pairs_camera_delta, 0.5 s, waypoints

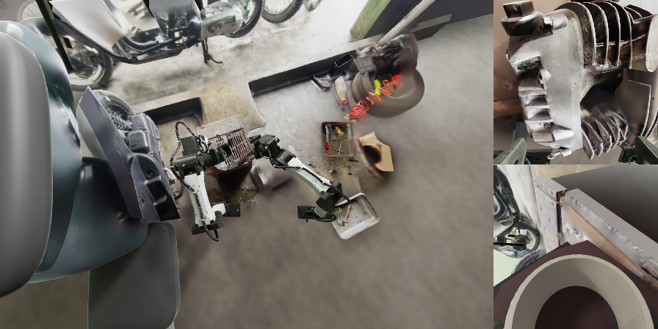R 23 -114 859, -61 -35 71, 28 75 60, 77. L -147 -34 747, 31 -15 94, 87 -35 -35, 93. Camera 1244, -1 -22 -98

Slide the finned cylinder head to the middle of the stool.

R: position x=+5 y=+4 z=+30 rotation rx=-1.6 ry=+3.6 rz=+0.8 grip=-41 | L: position x=-13 y=+2 z=+35 rotation rx=-1.5 ry=-8.3 rz=+0.9 grip=+1
